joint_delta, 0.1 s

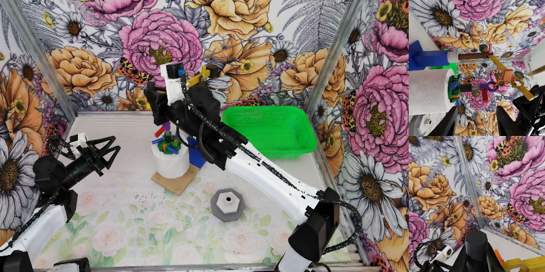R joints 47 95 98 -1 1 15, 359 77 462, 70 71 5, 70 -67 -25, 19. L joints 8 65 30 42 52 -93, 333 217 279, 71 -70 7, -7 3 100, 46. Camera -145 -50 876, 65 -1 -76, -2 -100 0

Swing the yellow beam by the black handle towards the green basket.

R489531589421499572481 L500500500500500500501
